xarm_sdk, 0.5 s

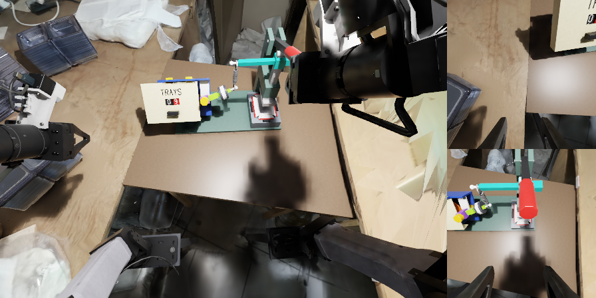R 268 -154 339, 62 0 -79, 0 -100 0, 56. L 241 317 226, 52 -7 -85, -14 -99 0, 38. Camera 32 10 599, 41 -4 -91, -6 -100 1
right.set_servo_cartesian([268.4, -153.6, 339.3, 179.6, -38.1, 0.4])
right.set_gripper_position(514)
left.set_servo_cartesian([241.0, 317.3, 225.9, 179.8, -31.5, -7.9])
left.set_gripper_position(348)

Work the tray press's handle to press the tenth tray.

right.set_servo_cartesian([318.1, -157.2, 344.5, 179.7, -34.9, 2.0])
right.set_gripper_position(512)
left.set_servo_cartesian([240.9, 317.3, 225.8, 179.9, -31.4, -7.9])
left.set_gripper_position(347)
